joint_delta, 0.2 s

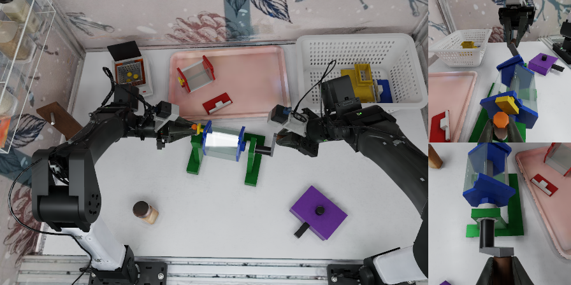R joints 18 92 66 -38 -36 -51, 322 -96 161, 16 68 -72, 98 -22 0, 19. L joints 0 108 68 -35 76 77, 354 134 159, 4 -97 -23, -100 -4 -2, 14. Camera -11 7 905, 40 8 -91, 2 -100 -8

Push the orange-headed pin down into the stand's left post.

R502500499506490503490 L500518497504495503486
